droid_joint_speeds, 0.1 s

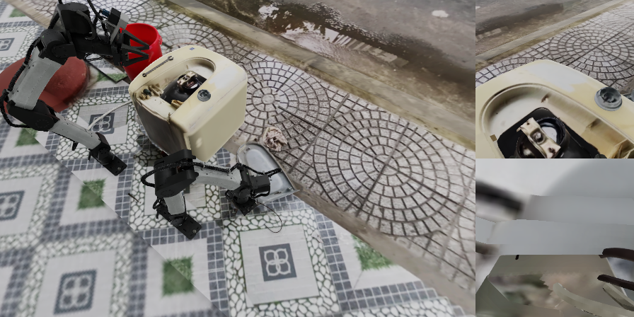R joints -39 95 52 -48 0 -28, 201 -398 19, -1 1 -100, -21 -98 -1, 76. L joints -17 73 106 -50 27 7, 292 61 492, 68 -68 -27, -70 -71 1, 45. Camera -67 -585 983, 39 30 -87, 60 -80 0

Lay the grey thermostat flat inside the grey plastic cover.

[0.01, -0.16, 0.47, -0.65, 0.00, 0.01, 0.62, 0.00, 0.00, 0.00, 0.00, 0.00, 0.00, 0.52]
